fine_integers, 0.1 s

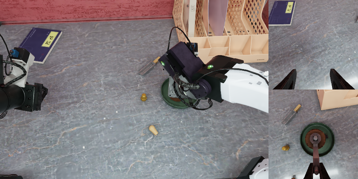R 281 -162 136, 57 -9 -82, -15 -99 0, 10. L 264 261 169, 66 -17 -73, -25 -97 1, 60. Camera -117 4 714, 56 -3 -83, -5 -100 0
28087,-16231,13595,29421,-2146,9369,988,26434,26057,16945,28117,-3508,11129,5968

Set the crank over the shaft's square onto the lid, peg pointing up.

27987,-16375,13539,29337,-2082,9291,2093,26429,26058,16941,28145,-3481,11108,6014
